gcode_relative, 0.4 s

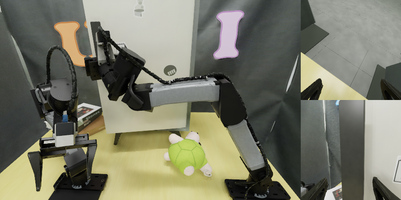R 129 226 478, 79 53 33, 56 -83 0, 73. L -186 218 266, -77 -31 -55, -50 84 22, 93. Camera -409 5 555, 91 8 -41, 8 -100 -3

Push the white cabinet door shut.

T1 G91 G1 X41.9 Y5.6 Z-0.3 A0.1 B-0.3 C-6.4 S74.8
T2 G91 G1 X0.2 Y0.1 Z-0.4 A0.0 B0.0 C0.0 S93.2
